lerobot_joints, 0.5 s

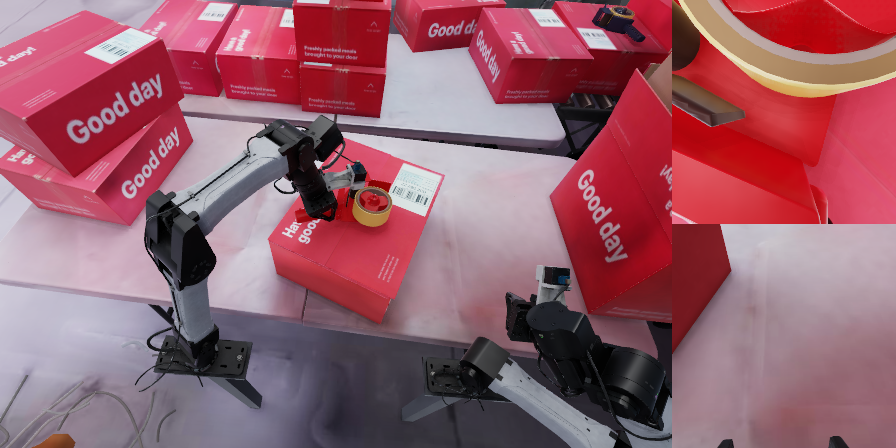R joints 51 8 51 -90 42 34, 109 -354 234, 84 -3 -54, -2 -100 2, 45. L joints -37 105 106 -76 12 29, 294 46 223, 8 -32 -94, -93 -37 5, 30. Camera -184 10 864, 57 2 -82, 7 -100 3
{"right_j1.pos": 50.8, "right_j2.pos": 8.1, "right_j3.pos": 50.8, "right_j4.pos": -89.8, "right_j5.pos": 41.9, "right_j6.pos": 34.4, "right_grip.pos": 48, "left_j1.pos": -36.9, "left_j2.pos": 105.0, "left_j3.pos": 106.1, "left_j4.pos": -76.2, "left_j5.pos": 12.0, "left_j6.pos": 29.0, "left_grip.pos": 32}

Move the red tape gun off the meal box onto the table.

{"right_j1.pos": 52.3, "right_j2.pos": 17.3, "right_j3.pos": 55.8, "right_j4.pos": -88.2, "right_j5.pos": 38.8, "right_j6.pos": 30.9, "right_grip.pos": 47, "left_j1.pos": -27.1, "left_j2.pos": 98.7, "left_j3.pos": 104.9, "left_j4.pos": -75.3, "left_j5.pos": 11.1, "left_j6.pos": 25.1, "left_grip.pos": 0}
